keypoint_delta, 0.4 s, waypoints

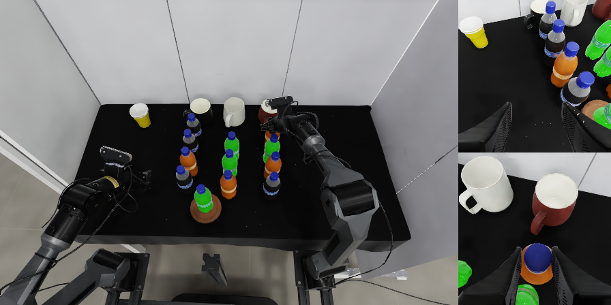R 148 755 590, -15 75 64, 97 0 23, 29. L -277 688 361, 22 70 68, 95 0 -31, 51. Camera 912, -2 85 52, 100 2 0

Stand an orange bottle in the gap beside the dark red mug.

R500488499514493511481493504 L500500500504500499496500501
